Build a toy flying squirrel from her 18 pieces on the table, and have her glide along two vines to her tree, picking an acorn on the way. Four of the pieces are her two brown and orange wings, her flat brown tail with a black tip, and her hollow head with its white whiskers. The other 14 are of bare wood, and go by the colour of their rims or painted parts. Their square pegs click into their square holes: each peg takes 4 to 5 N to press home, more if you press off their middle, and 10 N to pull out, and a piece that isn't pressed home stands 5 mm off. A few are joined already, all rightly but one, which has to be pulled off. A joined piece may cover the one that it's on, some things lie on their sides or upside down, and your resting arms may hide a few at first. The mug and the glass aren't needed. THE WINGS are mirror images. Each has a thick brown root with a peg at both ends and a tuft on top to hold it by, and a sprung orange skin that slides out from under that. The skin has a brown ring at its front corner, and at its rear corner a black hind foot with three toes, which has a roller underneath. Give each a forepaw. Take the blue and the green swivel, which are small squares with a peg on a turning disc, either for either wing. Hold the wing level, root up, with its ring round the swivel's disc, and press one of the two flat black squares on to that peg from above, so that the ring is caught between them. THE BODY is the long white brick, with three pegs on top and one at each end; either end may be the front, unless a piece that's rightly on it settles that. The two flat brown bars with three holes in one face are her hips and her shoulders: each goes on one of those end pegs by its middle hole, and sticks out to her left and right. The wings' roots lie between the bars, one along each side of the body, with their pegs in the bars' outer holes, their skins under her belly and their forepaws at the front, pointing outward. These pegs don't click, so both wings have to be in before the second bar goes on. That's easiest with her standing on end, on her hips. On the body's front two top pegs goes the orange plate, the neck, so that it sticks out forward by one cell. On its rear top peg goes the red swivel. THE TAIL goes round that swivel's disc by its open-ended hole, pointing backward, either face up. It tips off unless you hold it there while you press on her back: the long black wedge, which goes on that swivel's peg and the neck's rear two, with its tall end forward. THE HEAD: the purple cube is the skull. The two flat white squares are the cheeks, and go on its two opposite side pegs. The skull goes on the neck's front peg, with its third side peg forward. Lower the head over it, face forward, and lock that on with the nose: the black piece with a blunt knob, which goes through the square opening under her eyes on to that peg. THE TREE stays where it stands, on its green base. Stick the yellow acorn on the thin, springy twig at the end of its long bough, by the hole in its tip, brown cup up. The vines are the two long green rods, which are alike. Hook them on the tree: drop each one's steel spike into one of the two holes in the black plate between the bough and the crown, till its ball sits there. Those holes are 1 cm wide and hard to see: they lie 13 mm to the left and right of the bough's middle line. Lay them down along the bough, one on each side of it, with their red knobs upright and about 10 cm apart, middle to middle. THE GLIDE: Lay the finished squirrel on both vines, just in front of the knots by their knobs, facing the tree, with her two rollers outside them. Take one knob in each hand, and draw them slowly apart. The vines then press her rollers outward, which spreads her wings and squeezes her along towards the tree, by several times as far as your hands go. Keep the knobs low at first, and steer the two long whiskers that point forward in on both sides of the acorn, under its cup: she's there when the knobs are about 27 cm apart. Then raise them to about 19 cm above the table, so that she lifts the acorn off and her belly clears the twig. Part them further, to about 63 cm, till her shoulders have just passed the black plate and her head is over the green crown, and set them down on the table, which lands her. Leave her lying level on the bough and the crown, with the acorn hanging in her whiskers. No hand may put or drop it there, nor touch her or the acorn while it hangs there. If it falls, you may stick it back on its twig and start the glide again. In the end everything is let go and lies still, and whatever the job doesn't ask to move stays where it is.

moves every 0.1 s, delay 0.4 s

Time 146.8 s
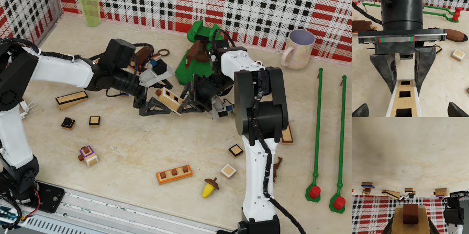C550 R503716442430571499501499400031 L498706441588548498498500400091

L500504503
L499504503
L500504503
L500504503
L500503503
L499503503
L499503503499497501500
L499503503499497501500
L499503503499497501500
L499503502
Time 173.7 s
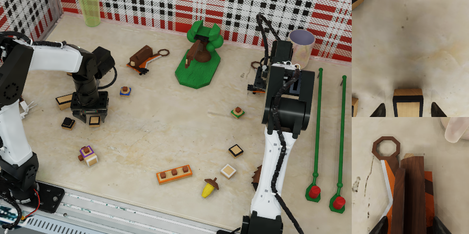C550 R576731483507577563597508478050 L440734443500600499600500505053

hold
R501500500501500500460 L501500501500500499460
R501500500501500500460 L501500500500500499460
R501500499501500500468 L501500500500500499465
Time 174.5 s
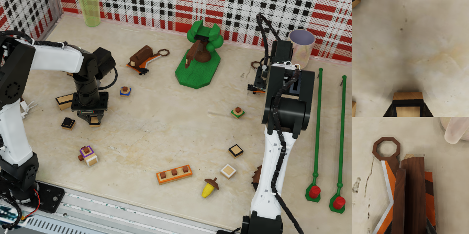C550 R576731484507577564597508478027 L440735443500600499600500505030

hold
R501493499
R501486499
R491477492501499500490
R481469486501497500490
R462467473501495499490
R446467466503492498490
R437471461504491498490
R437475463506491498490
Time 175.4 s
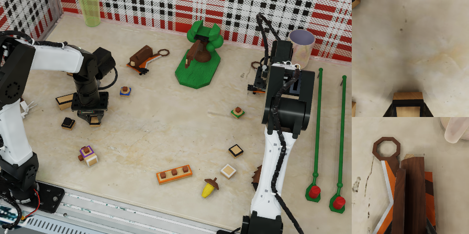C550 R575731483507577563597508478027 L440735444500600499600500505030

R441476466507492498490
R444476467507493498490
R443476471508493499490
R442477474508494499490
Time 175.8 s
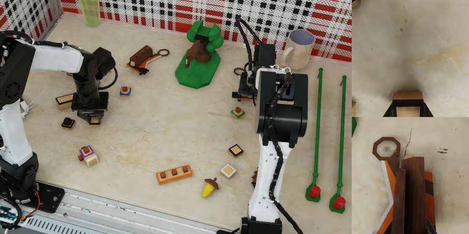C550 R558726470503579561599507487027 L440735444500600499600500505030

R440480480507494499490
R439483485506494499490
R437486492506494499490 L500493500
R437488496505495499490 L500486500
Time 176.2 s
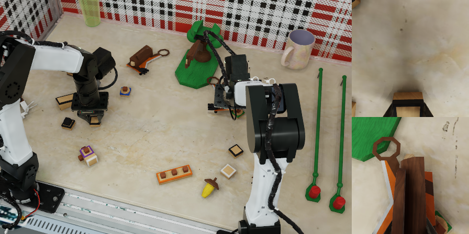C550 R538723457497578563600505499027 L440735444500600499600500505030

R435487503506495499490 L503469505
R433489509505495499490 L507453512
R434494510504495498490 L519446531502502498490
R434498507502495498490 L526449543501503499490
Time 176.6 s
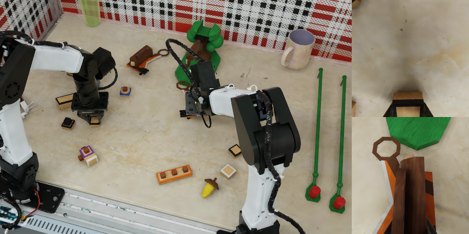C550 R516721451491576564599503511027 L440735443500600499600500505030

R441502505502496497490 L529462549498503501490
R447504504501497497490 L528474549496504502490
R470509504 L526477547495505503490
R489514504 L526474548496505502490
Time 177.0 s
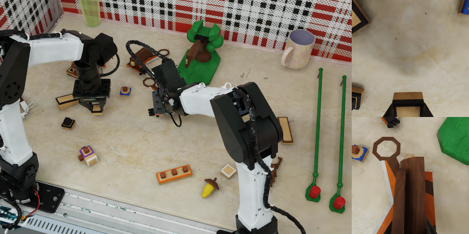C550 R491718452484573567598502521027 L444723450502600502600498505030

R502510503500503498490 L518483536496504502490
R505504504501503499490 L509497521495504502490
R504500504 L497509501494503504490
R503500504 L495513496494503503490
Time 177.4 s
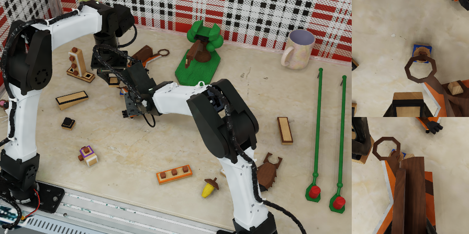C550 R474721452480573566596501528027 L456714469502600503600498503030

R503500504 L496508498497502501490
R503500504 L497505500
R503500504 L499503502
R503500504 L500501503
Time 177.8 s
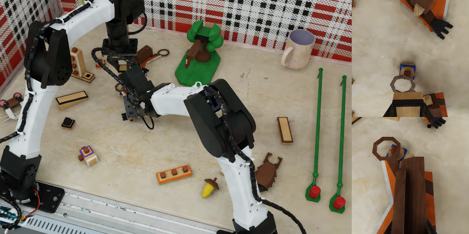C550 R473723452481573565596500527027 L460713477501600501600499501030

R503500503 L500501503
R503501502 L500501503
R502501501 L500501503
R502502501 L499501503
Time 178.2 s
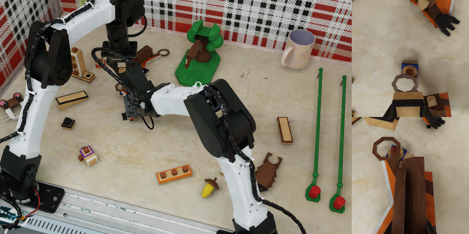C550 R474723452481573566596500527027 L460714476500600499600500501030

R502502501 L500501503
R502502500 L500501503
R502502500 L501501502
R502502500 L501501502
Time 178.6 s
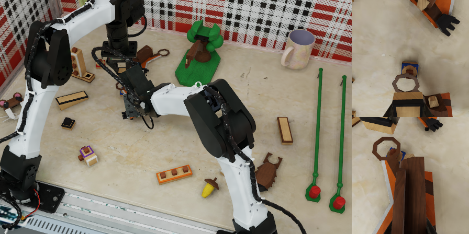C550 R474722453482572567597500526027 L460714476500600499600500501030

R502502500 L501500502
R502502500 L501500502
R502502500 L501500502
R502502500 L501500502
R502502500 L501500502
R502502500 L501500502
L502499502
L502498501
L502498501
